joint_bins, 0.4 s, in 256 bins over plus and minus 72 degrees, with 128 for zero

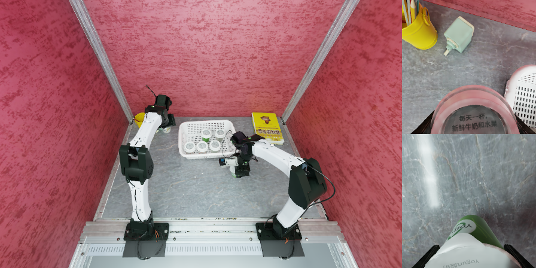R joints 28 99 75 -64 -6 -61, 271 -140 96, -3 10 -99, 100 -1 -3, 69. L joints -8 119 116 -58 -10 -22, 515 263 187, 49 11 -87, 27 -96 3, 72. Camera -121 63 891, 63 -1 -78, 0 -100 1

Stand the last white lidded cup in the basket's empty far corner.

128 133 119 141 128 128 184 108 135 136 129 122 119 186
